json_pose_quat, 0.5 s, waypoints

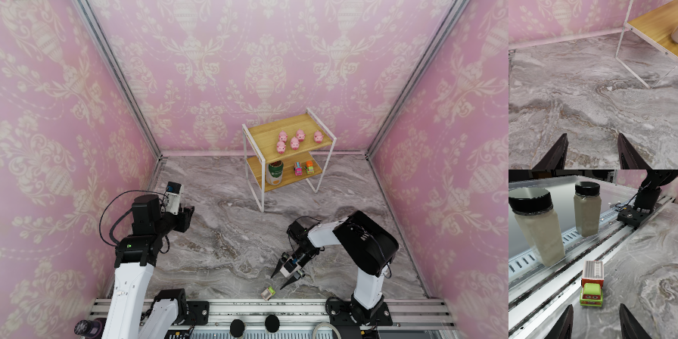R 93 -37 42, -61 72 -34, 75 66 6, 45. L 268 280 251, 78 -21 -59, -26 -97 1, 49. Camera -101 42 906, 63 1 -77, 0 -100 -1
{"right": {"position": [0.093, -0.037, 0.042], "rotation": [0.515, -0.320, -0.752, -0.258], "gripper": 0.045}, "left": {"position": [0.268, 0.280, 0.251], "rotation": [0.065, 0.885, -0.112, 0.447], "gripper": 0.049}}

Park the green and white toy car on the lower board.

{"right": {"position": [0.065, -0.011, 0.025], "rotation": [0.540, -0.335, -0.732, -0.246], "gripper": 0.044}, "left": {"position": [0.267, 0.280, 0.254], "rotation": [0.064, 0.884, -0.114, 0.450], "gripper": 0.050}}
